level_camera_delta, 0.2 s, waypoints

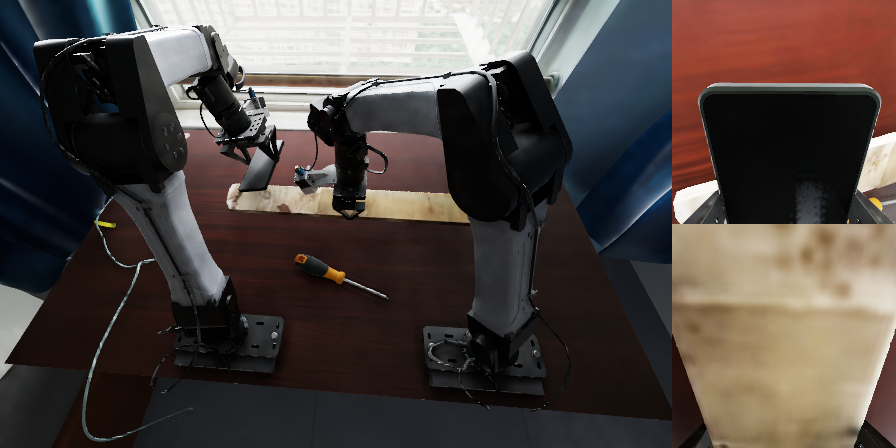R 15 507 381, 1 100 1, 9 -1 100, 78. L -190 449 467, 27 96 -4, 95 -27 -16, 73. Camera 568, -3 84 53, 100 4 0

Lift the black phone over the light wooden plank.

R499527528498499499458 L501465473502486479460
